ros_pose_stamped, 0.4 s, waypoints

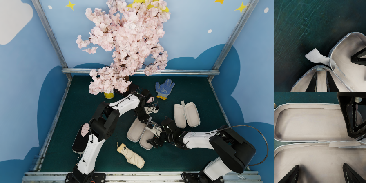R 239 -46 18, 33 63 -70, 88 -47 -2, 79. L 333 -14 25, -10 -31 -95, -91 -36 22, 14. Camera -122 67 891, 63 -3 -78, -1 -100 3
right_pose: {position: {x: 0.2389, y: -0.0460, z: 0.0180}, orientation: {x: -0.793, y: -0.472, z: -0.327, w: 0.204}}
right_gripper: {position: 0.0786}
left_pose: {position: {x: 0.3332, y: -0.0140, z: 0.0251}, orientation: {x: 0.825, y: -0.541, z: 0.044, w: 0.159}}
left_gripper: {position: 0.0144}

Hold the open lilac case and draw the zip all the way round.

right_pose: {position: {x: 0.2236, y: -0.0617, z: -0.0023}, orientation: {x: -0.807, y: -0.474, z: -0.295, w: 0.192}}
right_gripper: {position: 0.0795}
left_pose: {position: {x: 0.3277, y: -0.0248, z: 0.0310}, orientation: {x: 0.812, y: -0.549, z: 0.050, w: 0.191}}
left_gripper: {position: 0.0134}
